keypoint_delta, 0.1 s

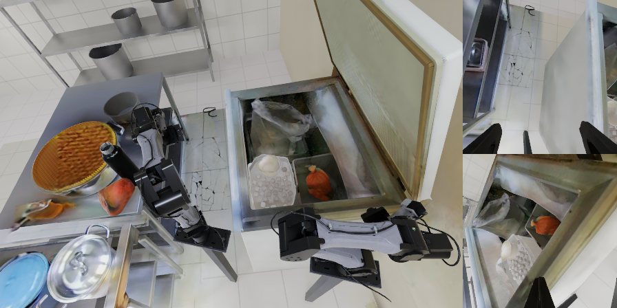R 340 765 300, 10 60 80, 54 64 -54, 0. L -342 704 632, 5 78 63, 97 -20 17, 83. Camera 1243, -11 80 59, 99 14 0

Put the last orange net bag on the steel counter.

R500500500 L530480509492496507499487516
